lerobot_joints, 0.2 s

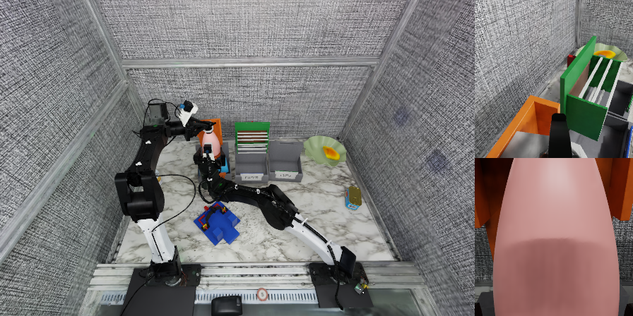R joints 57 156 128 33 54 -1, 481 189 189, 100 3 7, 3 -100 -4, 92. L joints 6 110 103 -26 65 34, 493 201 329, 44 -87 -24, -90 -44 -6, 13. Camera -156 56 856, 66 1 -75, -1 -100 -2
{"right_j1.pos": 57.1, "right_j2.pos": 156.2, "right_j3.pos": 128.4, "right_j4.pos": 32.6, "right_j5.pos": 54.4, "right_j6.pos": -1.1, "right_grip.pos": 99, "left_j1.pos": 5.8, "left_j2.pos": 109.5, "left_j3.pos": 103.2, "left_j4.pos": -26.2, "left_j5.pos": 65.1, "left_j6.pos": 33.6, "left_grip.pos": 14}

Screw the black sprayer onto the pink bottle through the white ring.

{"right_j1.pos": 56.0, "right_j2.pos": 159.2, "right_j3.pos": 134.1, "right_j4.pos": 28.1, "right_j5.pos": 53.7, "right_j6.pos": -1.5, "right_grip.pos": 100, "left_j1.pos": 6.4, "left_j2.pos": 113.0, "left_j3.pos": 107.9, "left_j4.pos": -35.6, "left_j5.pos": 65.9, "left_j6.pos": 39.0, "left_grip.pos": 0}
